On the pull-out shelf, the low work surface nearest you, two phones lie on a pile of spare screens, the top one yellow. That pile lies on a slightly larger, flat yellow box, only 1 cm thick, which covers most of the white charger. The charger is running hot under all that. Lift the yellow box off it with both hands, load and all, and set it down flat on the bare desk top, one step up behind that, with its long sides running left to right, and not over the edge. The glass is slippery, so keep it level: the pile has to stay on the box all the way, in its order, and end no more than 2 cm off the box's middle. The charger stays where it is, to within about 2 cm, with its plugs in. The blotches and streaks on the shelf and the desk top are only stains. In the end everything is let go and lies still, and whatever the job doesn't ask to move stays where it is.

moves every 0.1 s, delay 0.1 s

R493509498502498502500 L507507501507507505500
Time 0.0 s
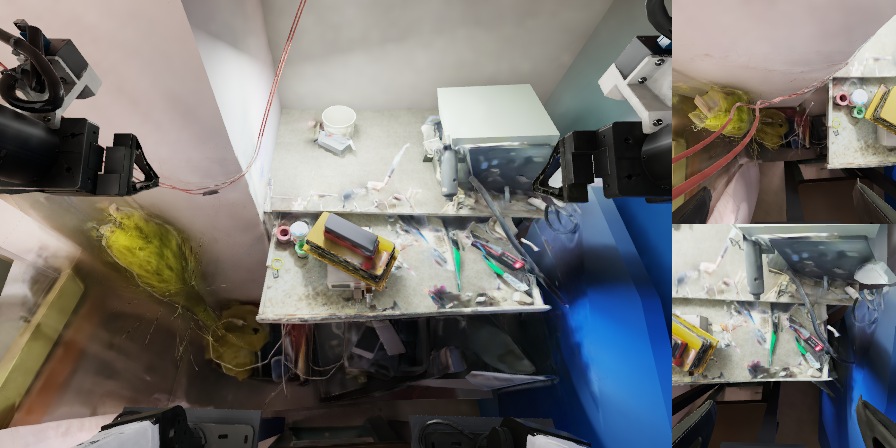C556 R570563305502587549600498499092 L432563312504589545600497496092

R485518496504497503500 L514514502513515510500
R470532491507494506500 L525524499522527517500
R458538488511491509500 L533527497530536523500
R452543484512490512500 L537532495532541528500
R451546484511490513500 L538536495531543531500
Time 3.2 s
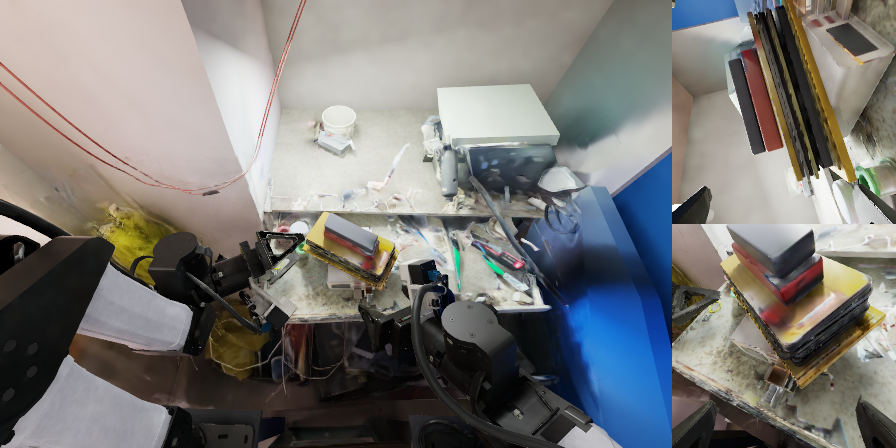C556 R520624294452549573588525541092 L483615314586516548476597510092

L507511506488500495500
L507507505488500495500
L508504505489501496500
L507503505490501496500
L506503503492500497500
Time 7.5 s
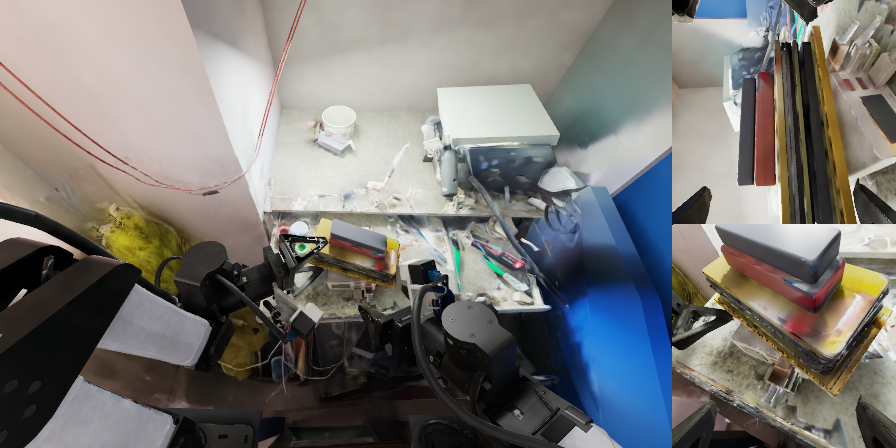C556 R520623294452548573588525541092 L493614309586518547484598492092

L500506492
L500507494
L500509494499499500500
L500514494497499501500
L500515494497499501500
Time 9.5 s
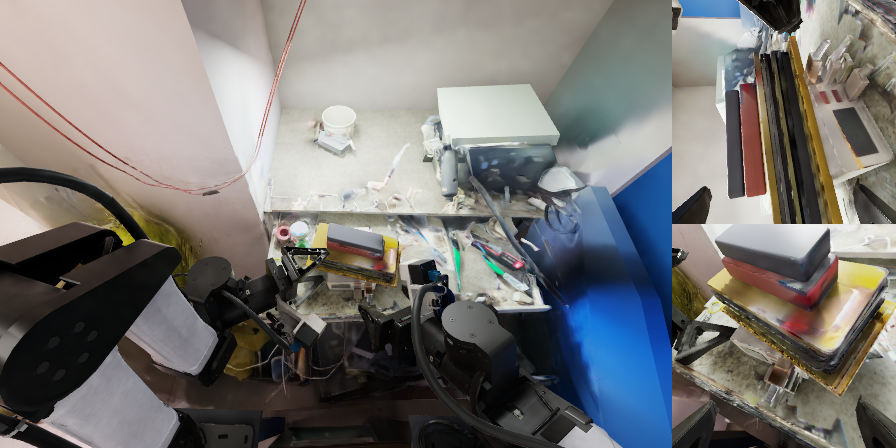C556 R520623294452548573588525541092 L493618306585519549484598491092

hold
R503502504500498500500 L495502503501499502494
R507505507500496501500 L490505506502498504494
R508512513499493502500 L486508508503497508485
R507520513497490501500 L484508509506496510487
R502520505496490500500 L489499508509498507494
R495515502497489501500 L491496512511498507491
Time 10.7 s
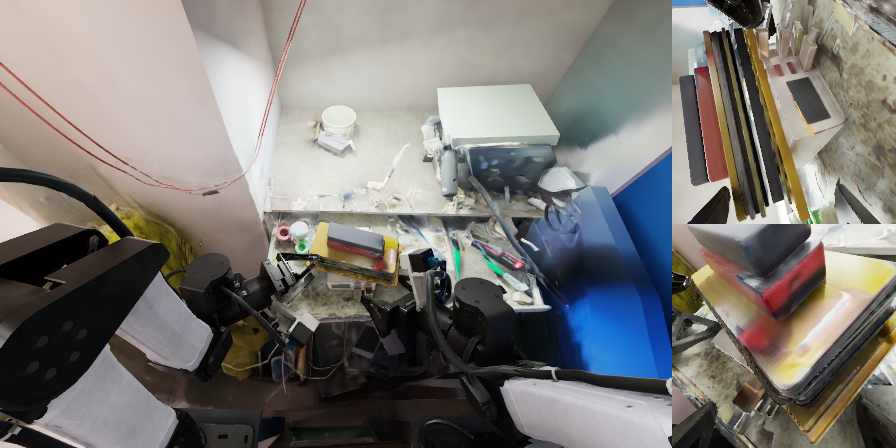C556 R521629301440544567580529552092 L488624309580528553471596493067

R497500511 L499495518506499501500
R496498512501501502500 L500495517506499501500
R496495514503502503500 L501495516506499501500
R496496515503503503500 L501494516507499500500
R497499511501502502500 L501494514506499500500
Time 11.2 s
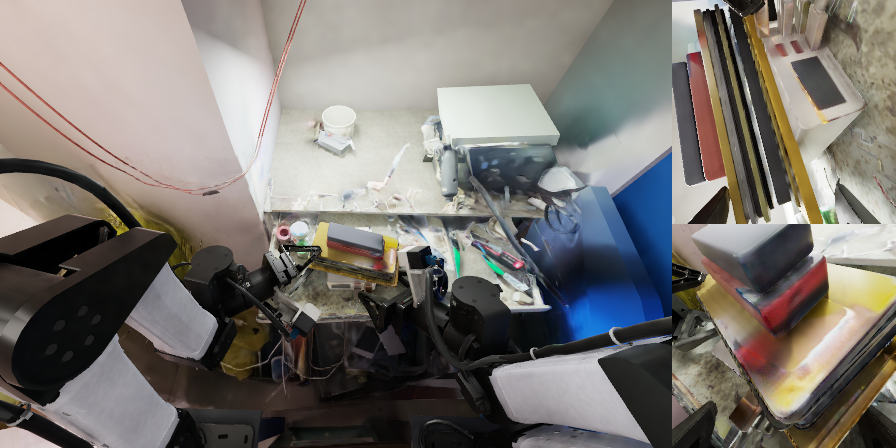C556 R519629303439540568579529554092 L489624313579526555471596496067

R498499509 L500496511504500501500
R499498509 L499495509504500501500
R499497509 L499495508504500501500
R500497509 L500495507503500501500
R500497509 L500495507503500501500
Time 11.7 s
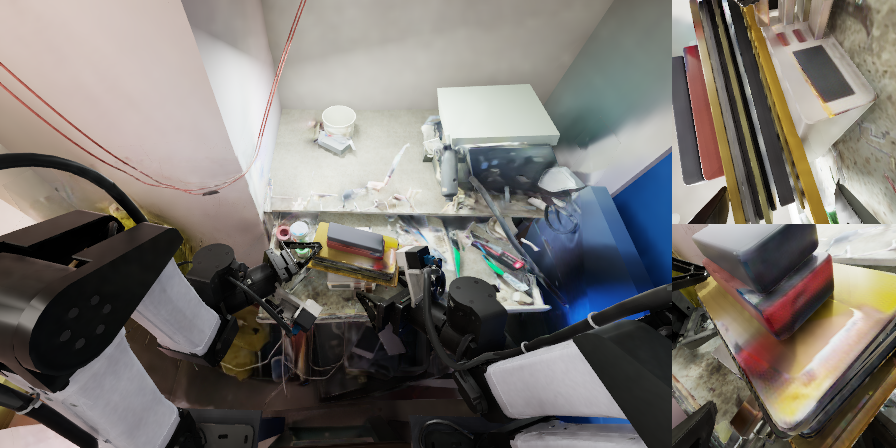C556 R518630304438539568579530554092 L489624315579525556471596498067

R500498507 L500495505503500500500
R501501504 L500495504503500500500
R501501502 L499496502
L499496502
L499497501
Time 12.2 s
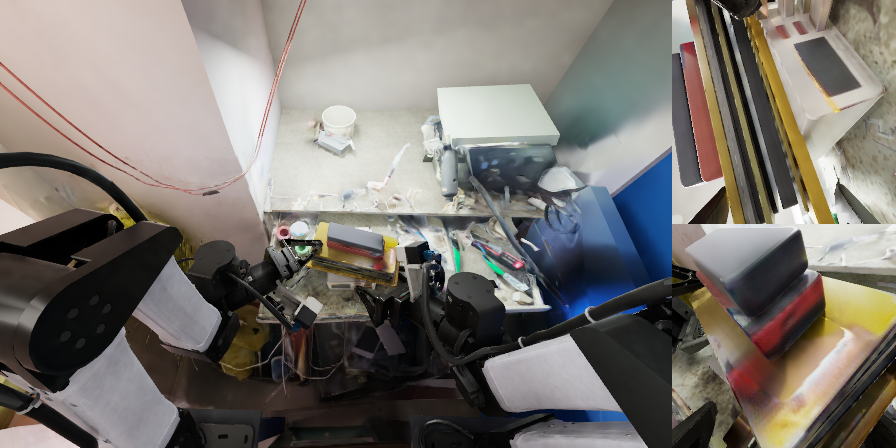C556 R518629306439539569579530553092 L489623316579525556471596500067

L500497501
L500497501
L500497501
L500498500
hold
hold
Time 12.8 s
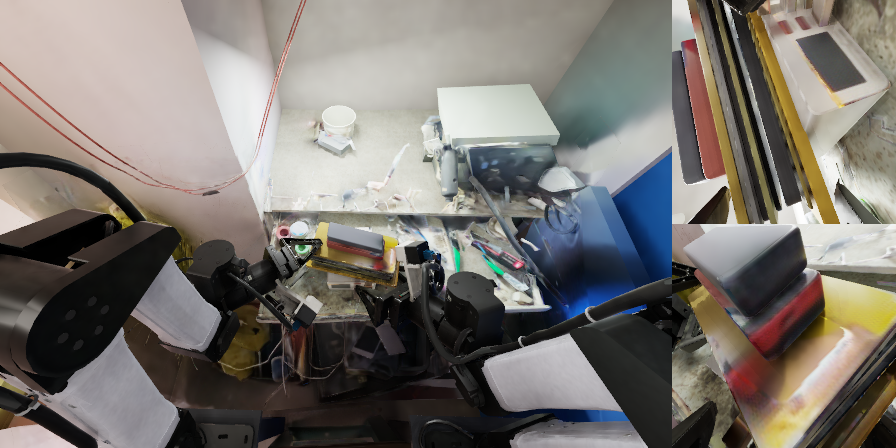C556 R518629306439539569579531553092 L489623317579524556471596500067

hold
R499499499 L500499502501497500500
R498499498 L501498504502495500500
R498499499 L500501503501494500495
R497498499 L500505501498494500495
R497496499 L501506498497496500494
R497494499 L501507496496497500494
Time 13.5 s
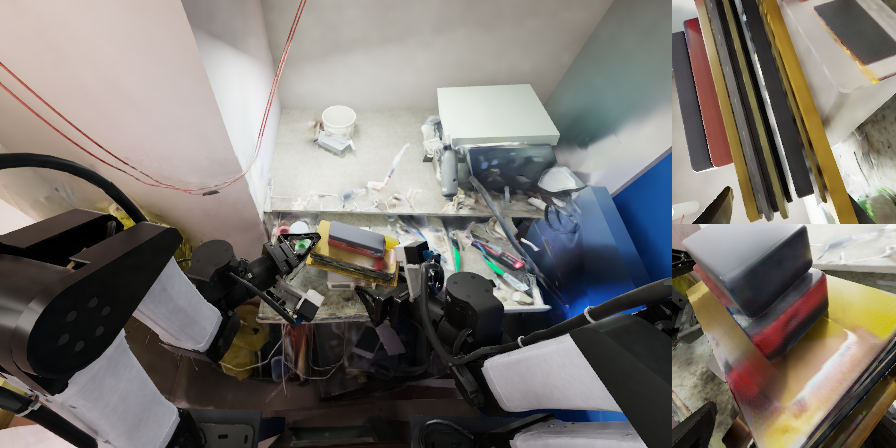C556 R518629306439540569580531552092 L489620319576520562471595505062

R496489500 L502503495496498499494
R496486501 L502500494497499499494
R496482502 L502494494498500499494
R496477503504499501500 L503489494498500499494
R495473504505499502500 L503485494499500499494
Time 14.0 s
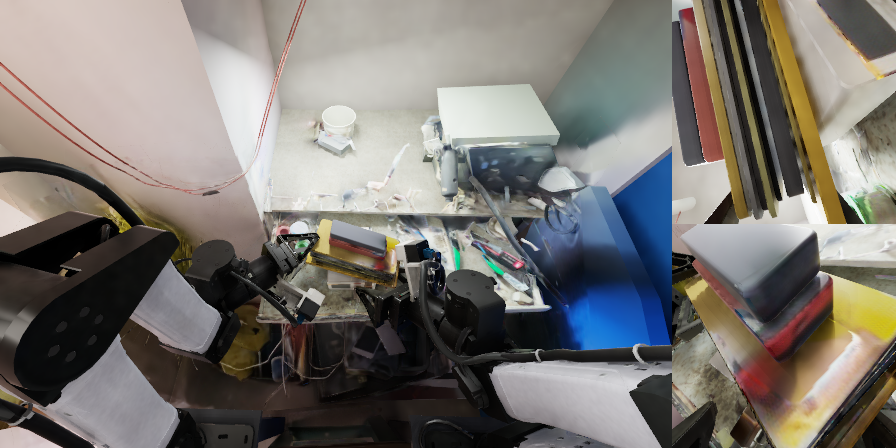C556 R519628304442544568581532549092 L488619319574522563470595502050

R493469505506498502500 L503483494500501498494
R492467507507498502500 L504483494500501498494
R491464508509497503500 L505483494500502498494
R491468509510497503500 L505487494500502498495
R491473508509496503500 L506491494501503498495
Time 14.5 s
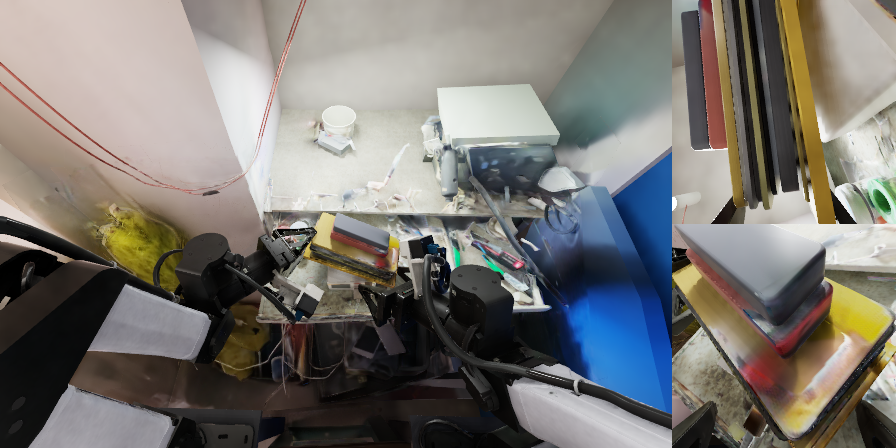C556 R520623304443545569582532547092 L487613319573522565470595502046

R491478507508496502500 L507496494500503498507
R491479507508496502500 L507498494499503498500
R491479507508496502500 L507498494499503498500
R491479507508496502500 L507498494499503498500
R491480506508496502500 L507498494500503499500
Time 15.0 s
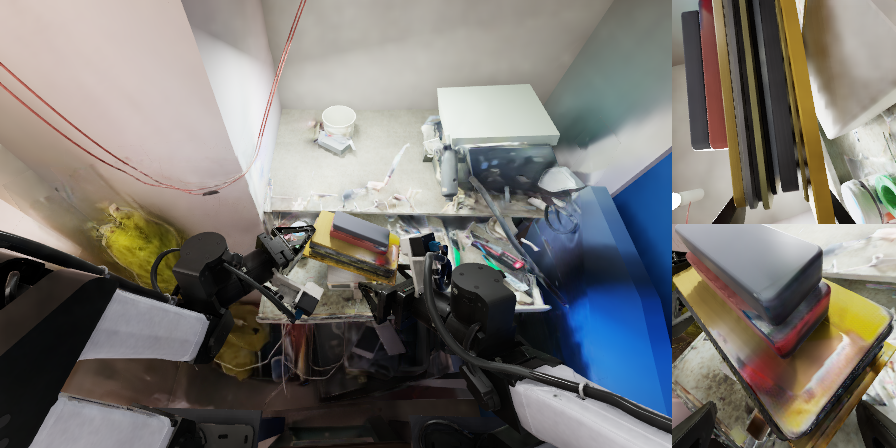C556 R520623304443545569582532547092 L487613320572521566470595502045

R491482504507496502500 L507499493500504499500
R492485502506496502500 L507501493500504500500
R492487501505495502500 L507502493499505500500
R492489500504495502500 L507503492499505500500
R492490500503495502500 L506504493499505500500
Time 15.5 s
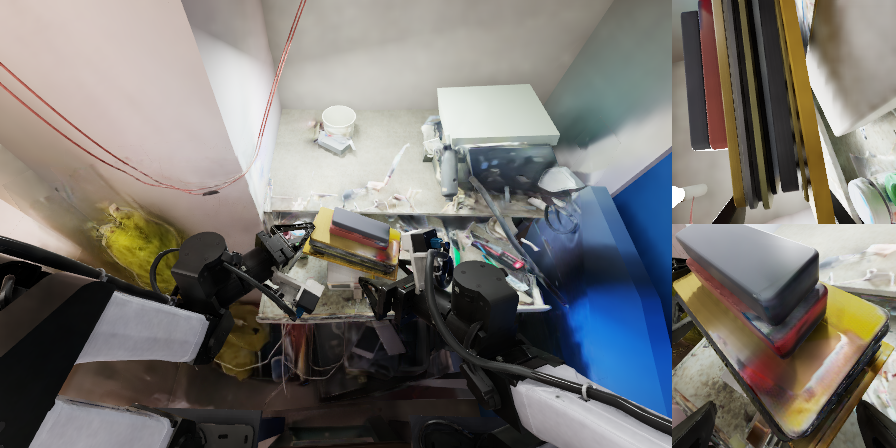C556 R520621306444543571583531547092 L487611320572519567472596503045

R492491499503495502500 L506504493498505500500
R492491499503495502500 L506504492498505500500
R492492499502495502500 L506504492498505500500
R492492499502495502500 L506504492498505500500
R492492499502495502500 L506505492498505500500
R492492498502495502500 L507505492498505501500
R492492498502495502500 L507505492498505501500
R492493498502495502500 L507505492498505500500
R492493498502495502500 L507506492498505500500
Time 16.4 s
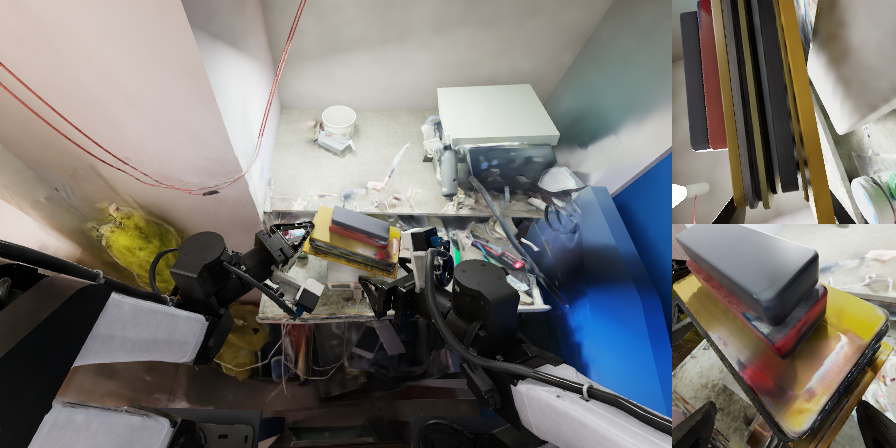C556 R520620306444542571583530548092 L487611320572519567472596503045

R492494498502495502500 L507507492498505501500
R492494498502495502500 L507507492498505501500
R492494498502495502500 L507507492498505501500
R492494497501495502500 L507506492498505501500
R492495497501495502500 L507506492498505500500
R492494497501495502500 L507506492498505500500
R492494497501495502500 L507507492498505501500
R491497497501495502500 L507509491497505500500
R490500498501495502500 L508511491497505500500
R490505497501495502500 L508516489496505499500
R490514495499494501500 L508524486494506500500
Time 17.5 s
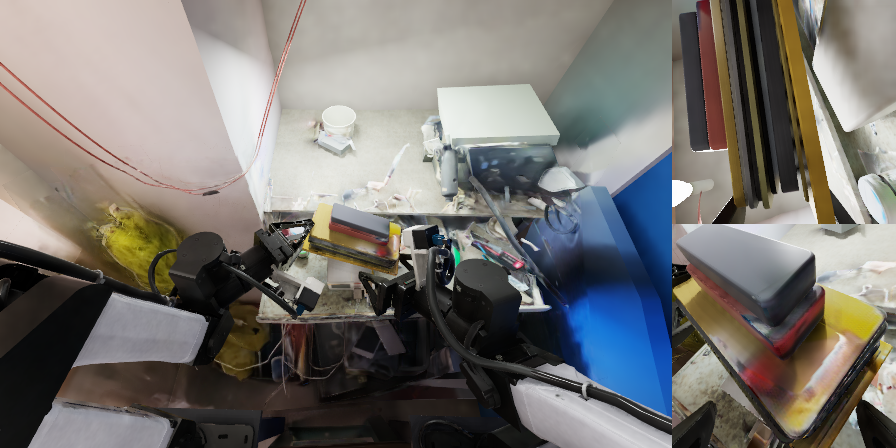C556 R520618308445538574583528548092 L487609321571515569473596506045

R490522491496494501500 L508531483492507500500
R491526487495493501500 L509534481491509500500
R491528484495493501500 L509534480491510501500
R491528480494492501500 L509532480491511501500
R491525479493492500500 L509527480492511501500
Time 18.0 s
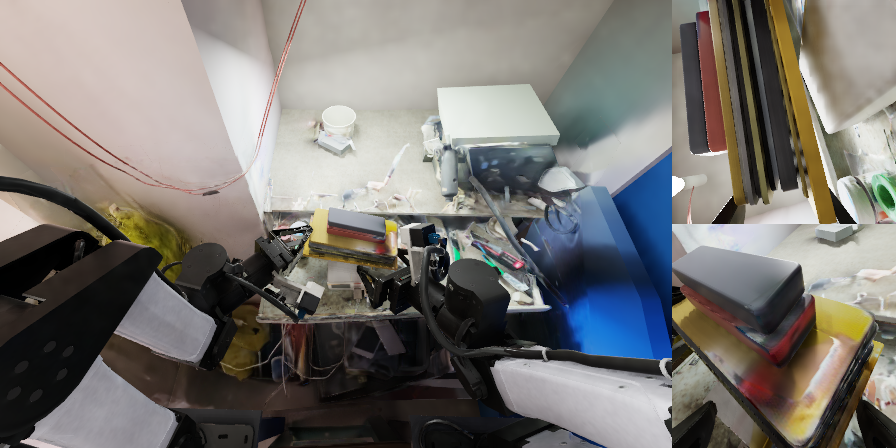C556 R520621311446535576584527547092 L486615320570516570474597503046

R492523478493492500500 L509524481493512501500
R492522479494492501500 L509522482493512501500
R492521479494492501500 L508520483494511501500
R493521477493492500500 L508518484495511502516
R495520477493492501500 L507515485496511502516
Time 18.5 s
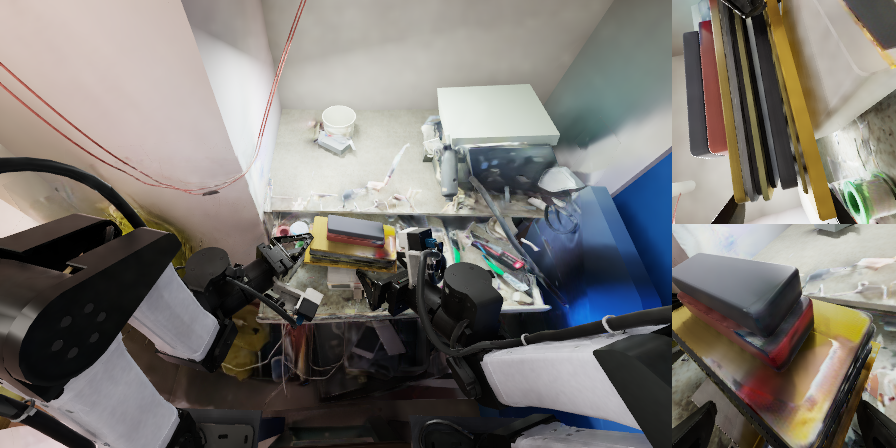C556 R519624312445535576583527548092 L486619318572519566474597500049

R498524476491493500500 L503511491498508503511
R506531478488498498500 L495508499499503504500
R512538480485502496500 L491507505500499504500
R515539482485505496500 L489503510502495503500
R516539484484506496500 L487503514502493503500
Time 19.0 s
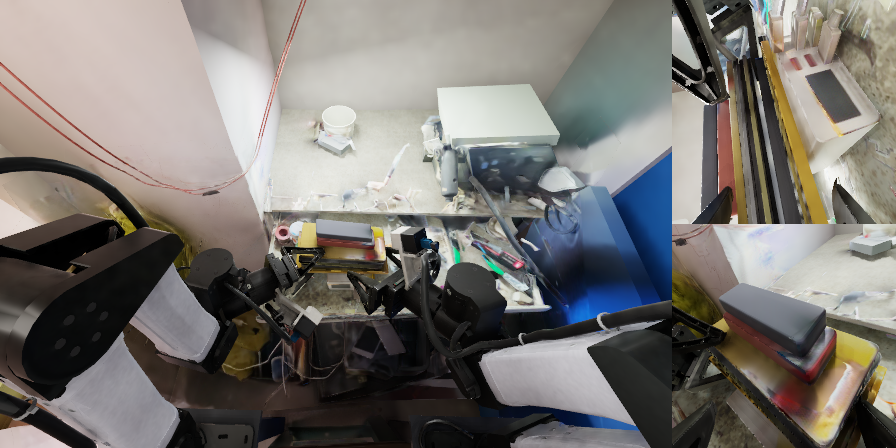C556 R514619310434526571575525561092 L491622311583522552473596502063

R517540484483507495500 L486503515501491503500
R517540484483507495500 L485503516501491503500
R518539484484507496500 L487503515501492502500
R517535485486507496500 L490502512501493501500
R516535485486506496500 L494502508500495501500
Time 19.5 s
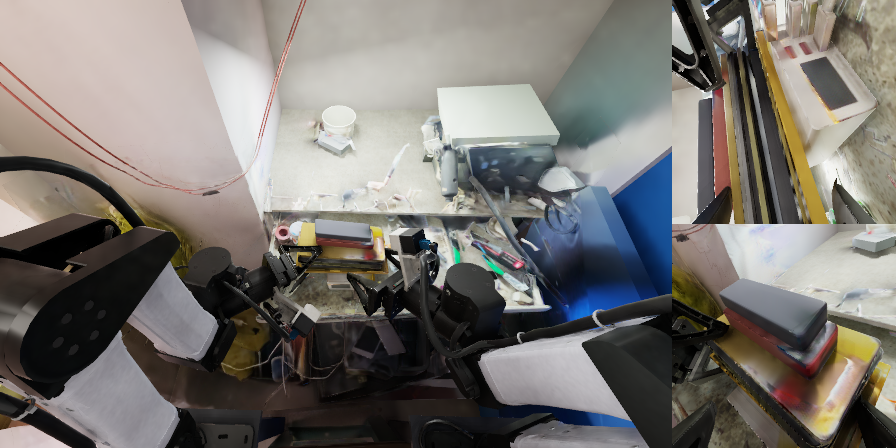C556 R514620310434527570575525561092 L489622313580523556472596502063

R513531487487506497500 L496503504499497501500
R513529487487505497500 L498503502
R513529487487505498500 L499502501
R512528488487505498500
R512529487487505498500
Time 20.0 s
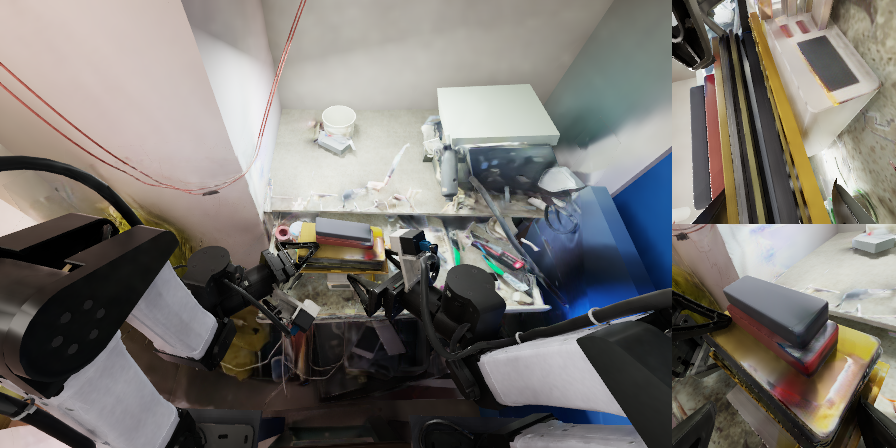C556 R514620310434527570575524561092 L488622315578523558471596501063

R512529488487505498500
R512529488487505498500
R512528488487505498500
R512528488487505498500
R512528488487505498500
R512528488487505498500
R500500500500500500500 L500500500
hold
R501504498
R502505498
R503505498
R504502497 L500499499
R505500496 L500497499
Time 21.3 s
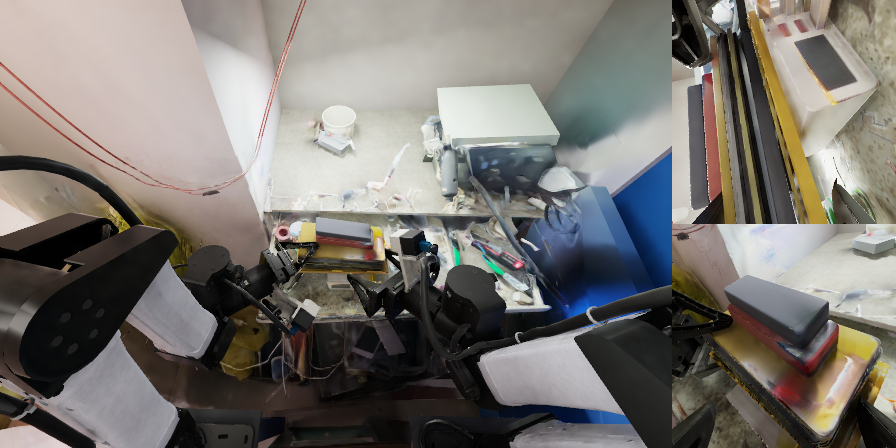C556 R514620310434527570575524561092 L488623315578524558471596501063

R511498492496498501500 L499495498500499500500
R517497489495496502500 L497494498501497500500
R518500487493492503500 L494494498501494500500
R513493489496487505500 L491498498500490500500
R507492495498483507500 L490498499499487500500
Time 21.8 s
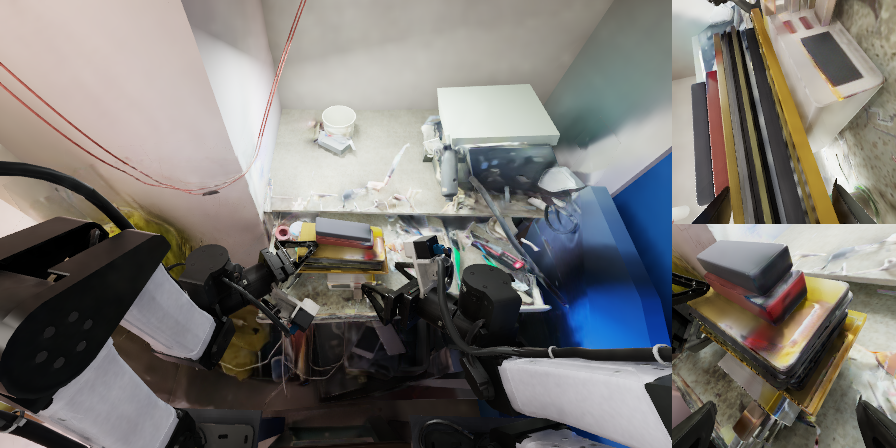C556 R521627304434539564575535555092 L487621315577524559470595501063

R501489503500480508500 L489499502498485499500
R494489510501479508500 L492499504499486499500
R491491512502480507500 L494499506499486499500
R488493514504485505500 L496501507497488499500
R487495513504491504500 L497502507497490499500
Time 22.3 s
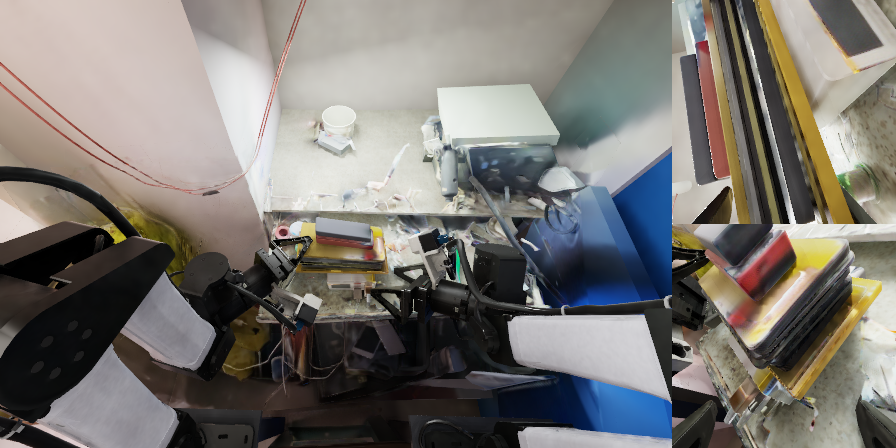C556 R522629305419539543558550564092 L485621317567523571470595497063

R489498511503495502500 L497501506498492499500
R490499510501497501500 L499500505499495499500
R491499510 L500499505499496499500
R491499510 L501499504499498499500
R491499511 L502499504
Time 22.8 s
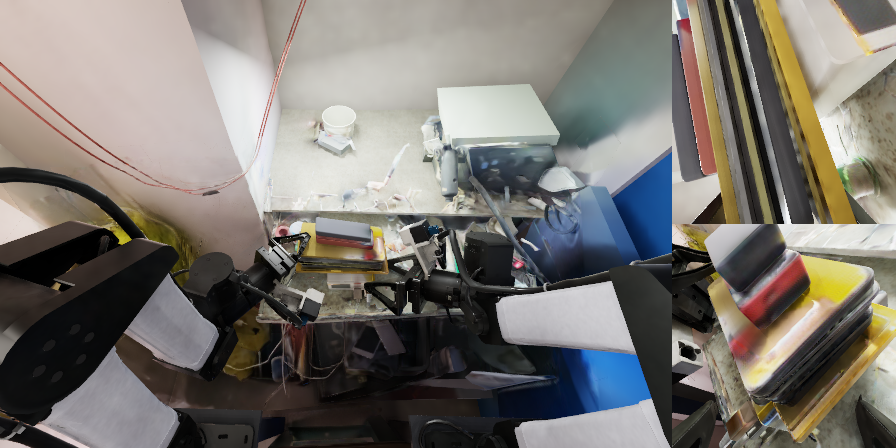C556 R518628308416537540554549569091 L484621319563525574469595494063

R493500510 L502498503
R494500510 L502498503
R494499511 L501498502
R496499510 L501499501
R498499509
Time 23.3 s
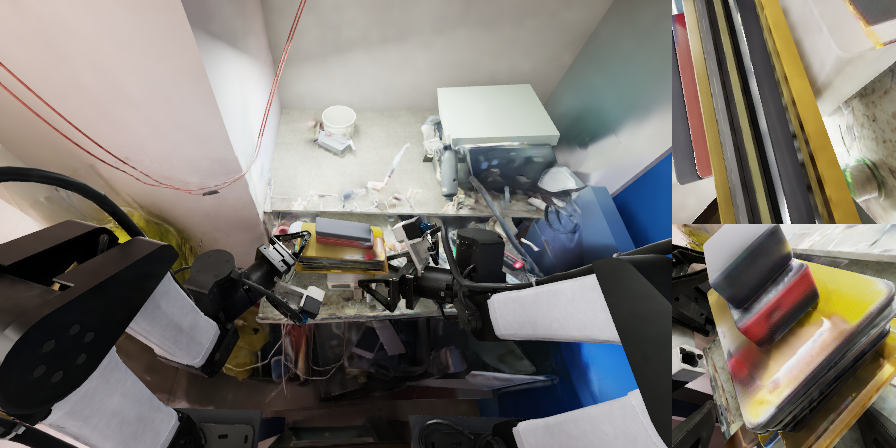C556 R516628309415536539553550569091 L484621320563524574470595494063

R499499508
R499499508
R498499508
R499499506
R500499504
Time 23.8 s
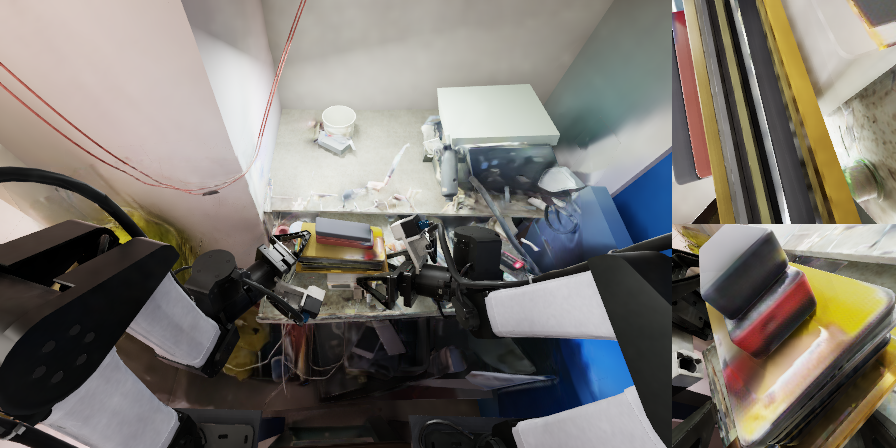C556 R515628310416537539553550568091 L484621320562525574470595493063

R500499504
R500499503
R500499503
R500499502
hold
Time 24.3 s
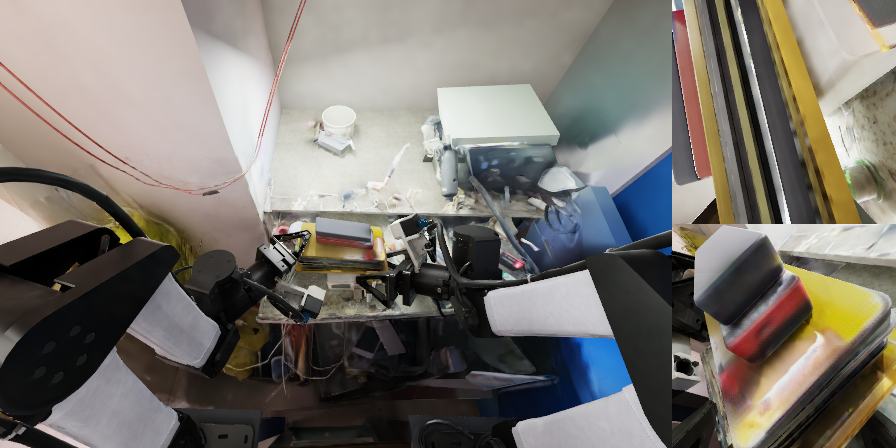C556 R515628311416537540554550568091 L484621320562525574471595493063

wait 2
R500497500
R499496500
R499496500 L500499500500500500495
R499496500 L500499500500500500495
R500496500 L500499500500500500495
R500496500 L500499500500500500495
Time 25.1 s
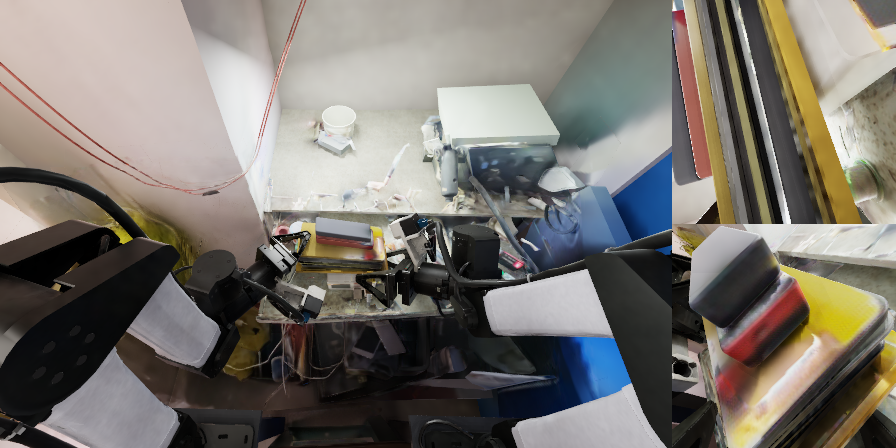C556 R515629311416537540554550568091 L484621320562524574471595493058

R499496500 L500500500500500500495
R500496500 L500500500500500500495
R500496500 L501500500500500500495
R499496500 L501499500500500499495
R499496500 L501499500500500499495
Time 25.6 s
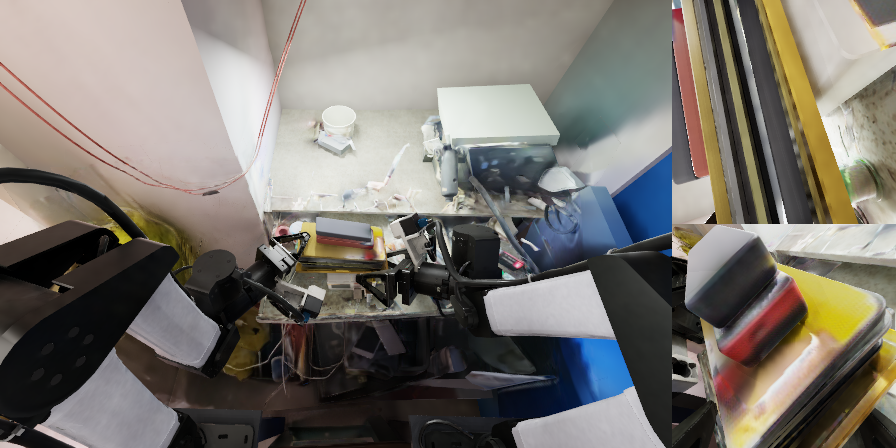C556 R515628311417538540555550567091 L484621320562525575470595493051

R499497500 L501499500500500499495
R499498500 L501500500500500500495
L500500500500500500508
hold
R498497500
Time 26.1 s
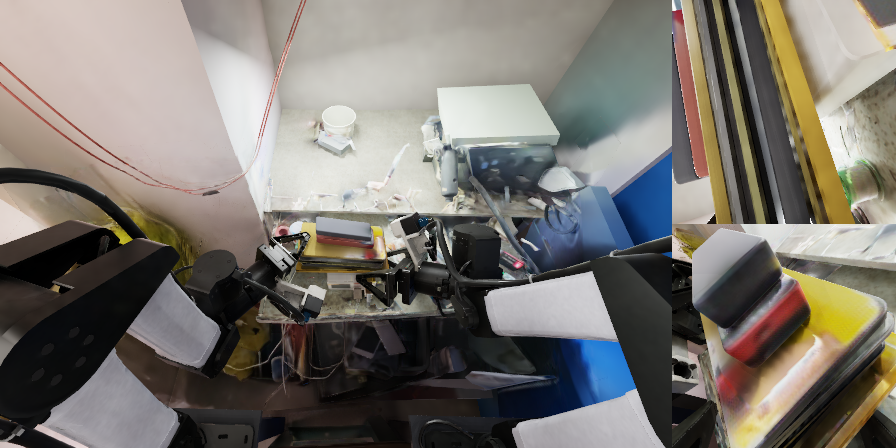C556 R515628311417538541555550567091 L484621320562525575471595493050

R497495500 L500500499
R497493500 L501499499
R497493500 L501499499
R498493501 L502497499502500500500
R497492501 L502495499
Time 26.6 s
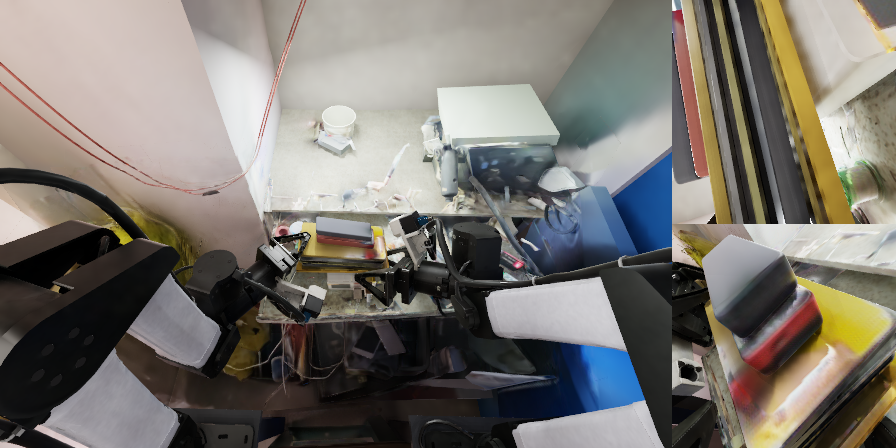C556 R515626311417538541555550567092 L484621320562525575471595493050

R496490501 L502494499
R495487502 L502492499
R494486502503498501500 L502491499503500500500
R494485502504497502500 L501490500503500500500
R494485503505497502500 L501492500
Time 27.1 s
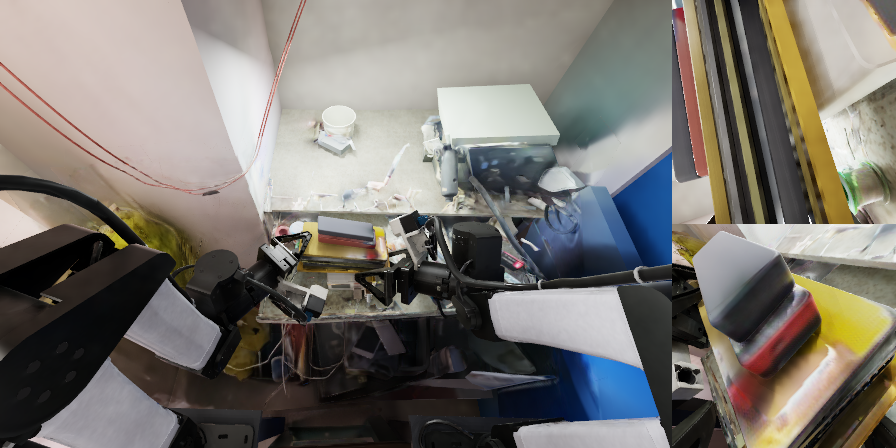C556 R515626310419541541558551564092 L485620320561525575470595493050

R494486503505497502500 L501492499503501499500
R494487503505496502500 L502493499
R495487502505496502500 L502494499
R495487502505496502500 L502495499
R495488502505496502500 L502494499
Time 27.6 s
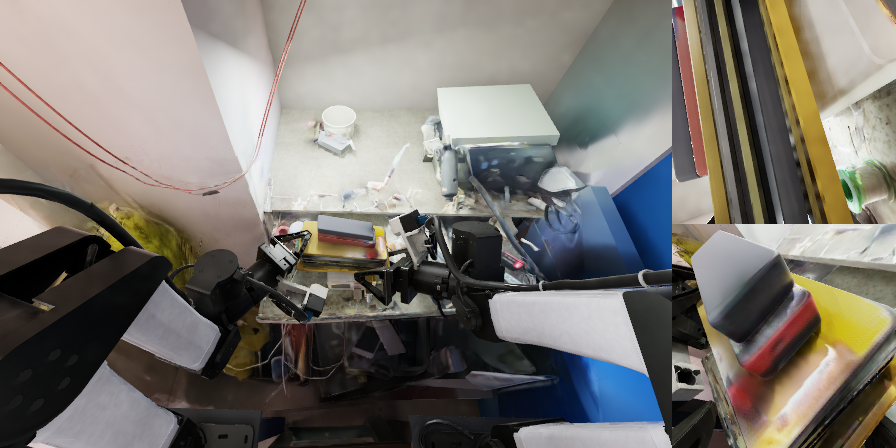C556 R515625311419540542558551563092 L485619321561523576471595494049

R495490502505496502500 L502496498
R495492500504496502500 L502499497
R496493499503497502500 L502499497
R496494499503497502500 L503500497
R496495498502497502500 L503500497
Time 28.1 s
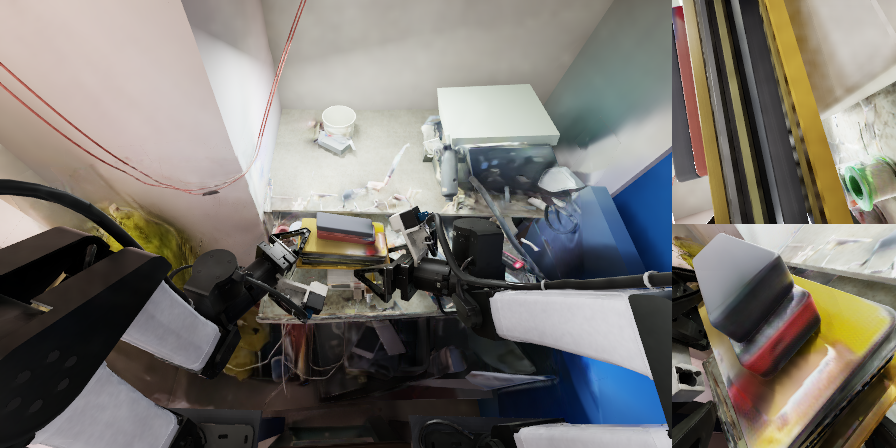C556 R515624312418539543558550565092 L484618321560522577471596495049

R496496498501497501500 L503501497
R497497498501497501500 L503502496499503501500
R497496498501497501500 L503502496499503501500
R497497497 L503502496499503501500
R497498498 L504503496499503500500
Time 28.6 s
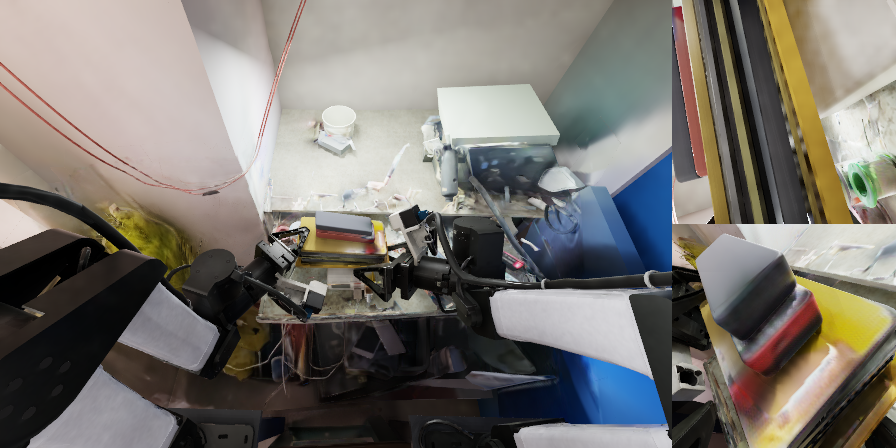C556 R514623312418538542557549566092 L484617321560522577472596495049

R498499498 L504503497499503500500
R498499498 L504503497499503500500
R498499498 L504503497499503500500
R498499498 L504503497499503500500
R498499498 L504503497499503500500
R498499498 L504503497499503500500
R498499498 L504503497499503500500
R498499498 L504503497499503500500
R498499498 L504503497499503500500
R498499498 L504503497499503500500
R498496498 L504500497499503500500
R498493498 L505498497499503500500
R498488499 L505493497
R497484501 L505489499
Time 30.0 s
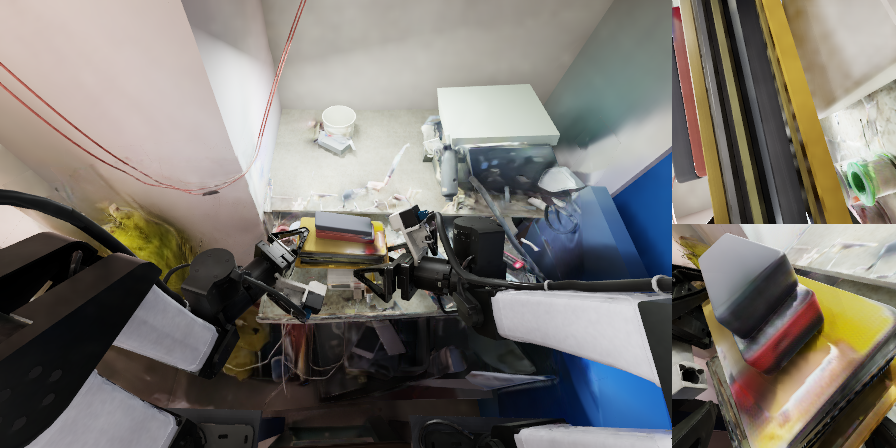C556 R514622311418539541557550566092 L484617321560523577471596494049

R497482504 L505487501
R497481507503500501500 L506487504
R498483512504501500500 L507488510501502500500
R498484516504502500500 L507490514
R498487522505503499500 L508493520501501500500
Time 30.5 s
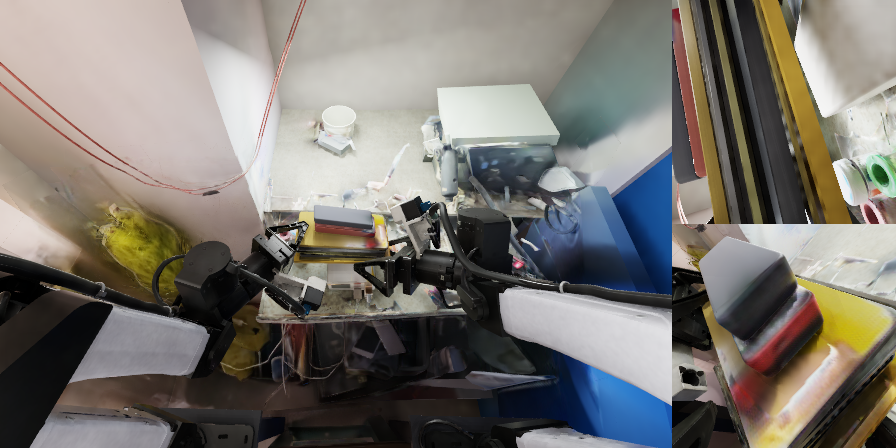C556 R514618313418539542557549566092 L484613322560522577472596494050

R498490526505503499500 L508495524
R498496532505503498500 L508499530500500501500
R498503535504504497500 L508505534499499501500
R499507539504504497500 L509509538
R499507542504504496500 L509509542498499501500
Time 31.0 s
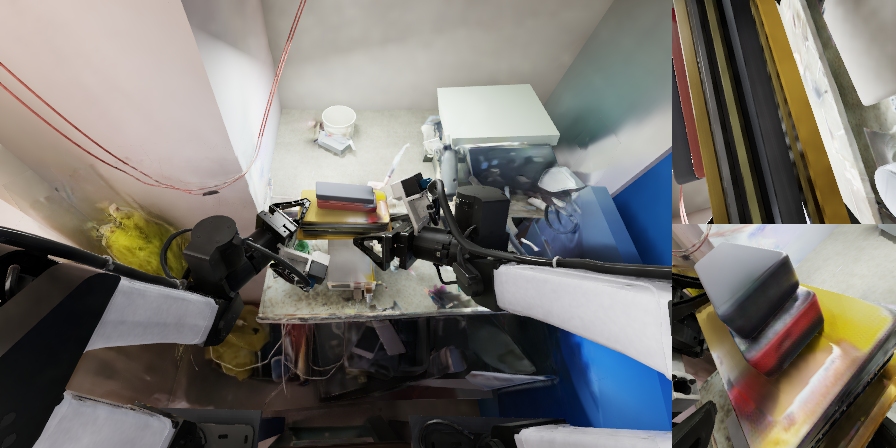C556 R515614326422537550562541566092 L485609334558519579473596497050

R499507545505503496500 L509508544
R499507545506503495500 L509507544499499501500
R500509542507502495500 L509509542
R500510540506502495500 L510510539
R500512534506501496500 L510513534
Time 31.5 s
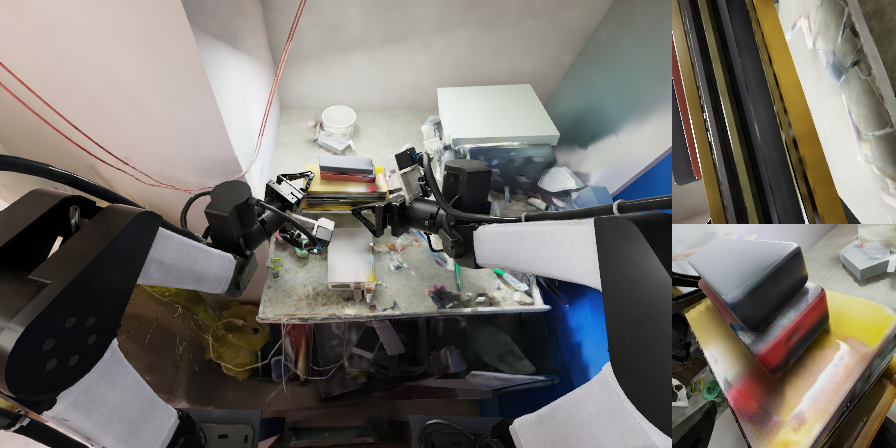C556 R516615344426537556567533566092 L486609352555519581473596496050

R500513530505501496500 L510514529
R500512519503500497500 L510513519498502501500
R500513516502500497500 L510515515498502502500
R500513515502500497500 L509516514498502501500
R500512512502500498500 L509515512498502501500
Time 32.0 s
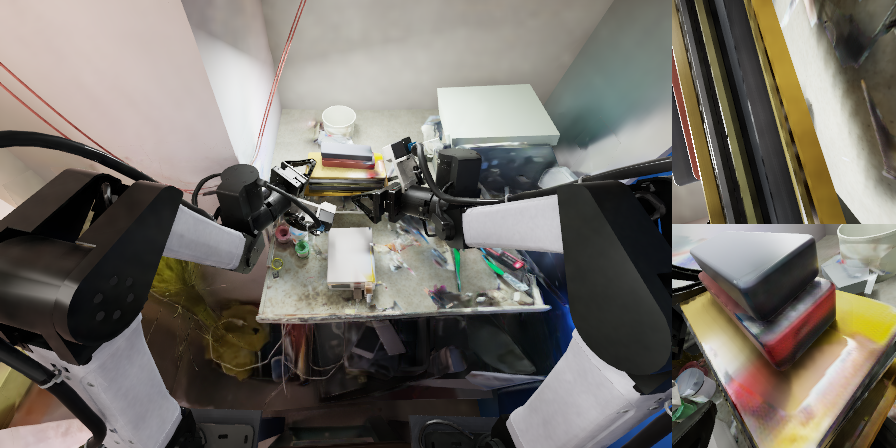C556 R517617352427536558568529568092 L487611359555519582473596496050

R499514510 L509517509498503502500
R499514509501501498500 L508517508498502502500
R499513508 L509517507498502501500
R500513507 L509517506498502501500
R499512507 L509518506
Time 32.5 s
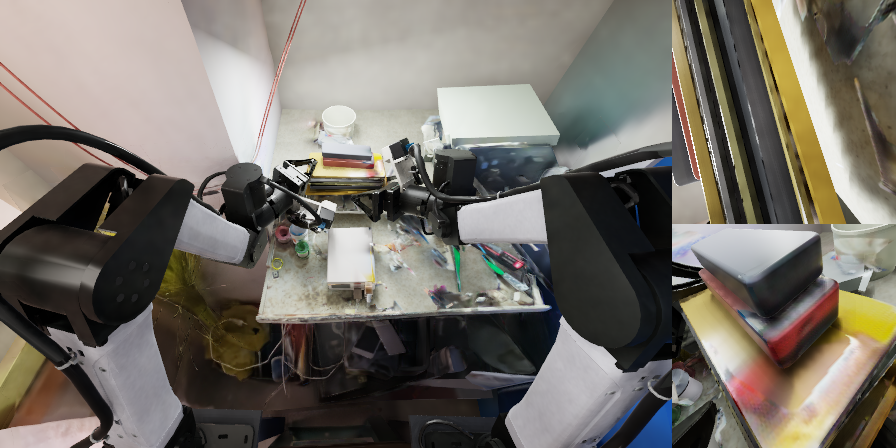C556 R517621354427537558568528568092 L487614362555520581473596495050

R499511507 L508516505
R499511506 L508516504
R499513505501500498500 L508518503499502502500
R499513504 L508518503499502502500
R499512503 L508518502498503502500
